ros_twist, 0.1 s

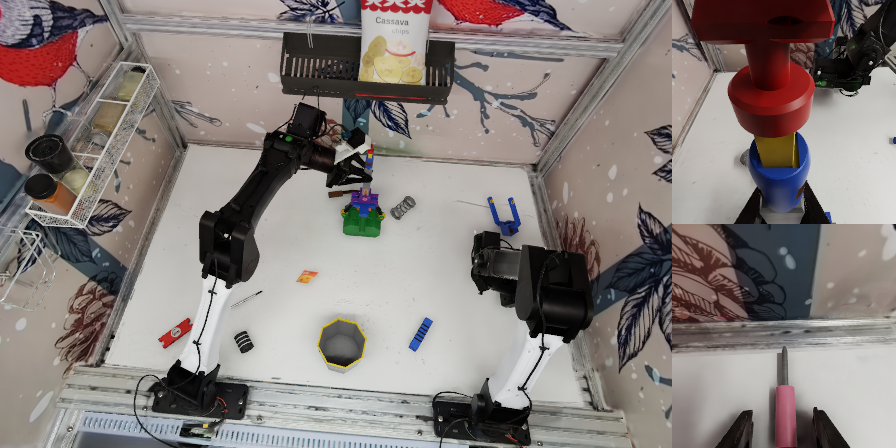R 308 -477 14, -3 -87 -50, -100 4 -1, 37. L 487 -24 231, -1 -92 -38, -100 2 -1, 18. Camera -92 14 935, 53 3 -85, 8 -100 1

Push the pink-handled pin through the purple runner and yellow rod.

right_twist: {linear: {x: 0.005, y: -0.005, z: 0.005}, angular: {x: -0.03, y: -0.01, z: 0.02}}
right_gripper: {position: 0.037}
left_twist: {linear: {x: 0.000, y: 0.000, z: 0.000}, angular: {x: 0.00, y: 0.00, z: 0.00}}
left_gripper: {position: 0.005}
